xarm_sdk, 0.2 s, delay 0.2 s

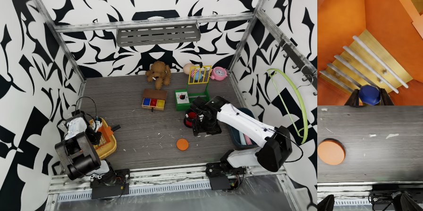R 153 -194 149, -4 -2 -100, 0 -100 2, 83. L 190 395 61, 0 0 -100, -26 -96 0, 25. Camera -181 50 940, 56 -3 -83, -8 -100 -2
right.set_servo_cartesian([153.2, -194.2, 148.7, 178.8, 2.2, 0.0])
right.set_gripper_position(821)
left.set_servo_cartesian([189.9, 394.9, 61.0, -179.9, 0.0, -15.3])
left.set_gripper_position(244)

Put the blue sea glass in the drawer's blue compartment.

right.set_servo_cartesian([160.6, -141.7, 128.0, 179.9, 0.4, -0.7])
right.set_gripper_position(850)
left.set_gripper_position(205)
